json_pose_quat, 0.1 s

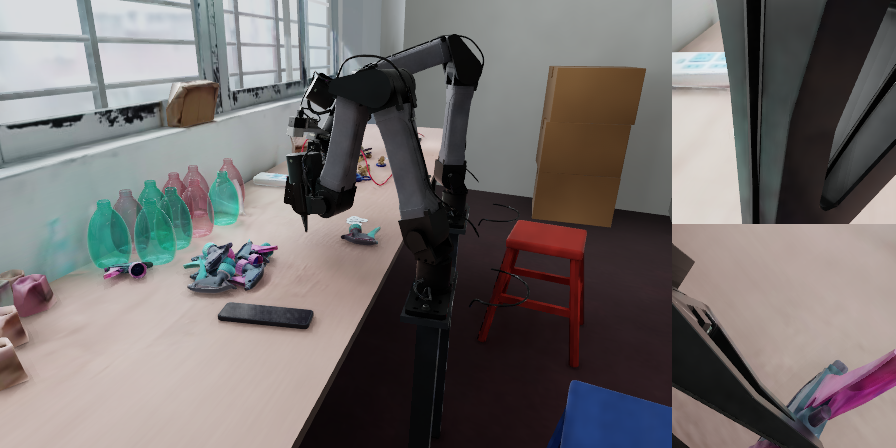R 331 -30 153, 36 43 -83, 77 -64 0, 0. L 334 -18 114, 30 -95 -10, -95 -28 -14, 31. Camera -70 1050 428, 28 -90 -34, -95 -30 0
{"right": {"position": [0.331, -0.030, 0.153], "rotation": [0.123, -0.866, -0.405, -0.266], "gripper": 0.000}, "left": {"position": [0.334, -0.018, 0.114], "rotation": [0.358, 0.565, -0.479, 0.568], "gripper": 0.031}}

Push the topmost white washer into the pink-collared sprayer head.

{"right": {"position": [0.318, -0.043, 0.175], "rotation": [0.125, -0.864, -0.411, -0.263]}, "left": {"gripper": 0.000}}
